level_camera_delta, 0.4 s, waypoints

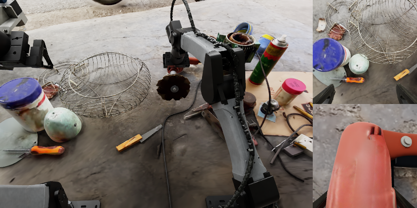R 93 498 670, 1 87 49, 100 -3 2, 76. L -309 247 333, -2 88 48, 100 0 4, 93. Camera 551, 0 76 65, 100 -1 0

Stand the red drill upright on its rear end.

R502450516514502502460 L500500500
